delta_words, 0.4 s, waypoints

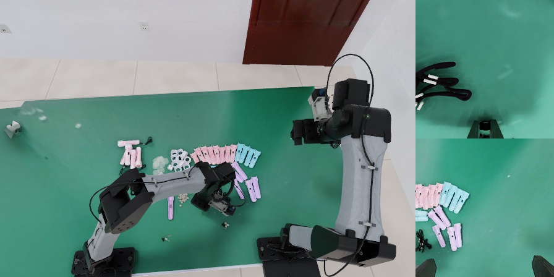R 300 585 375, -4 89 45, 100 2 5, 92. L -8 886 262, -1 100 -2, -50 -2 -86, 11. Camera 900, 0 85 52, 100 0 0

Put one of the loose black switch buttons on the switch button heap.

R right 0 L right 1 up 4 away 5 tipaway 0 close 3
